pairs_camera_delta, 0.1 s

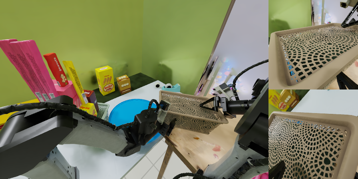R 361 93 496, -52 18 83, 82 35 44, 93. L 156 125 486, 72 -26 65, 69 43 -58, 82. Camera 554, -1 -83 -55

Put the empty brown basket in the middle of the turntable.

R: position x=-70 y=-25 z=-5 rotation rx=+1.5 ry=-7.3 rz=+4.8 | L: position x=-24 y=-9 z=-18 rotation rx=-0.3 ry=+2.5 rz=-0.7 grip=-1
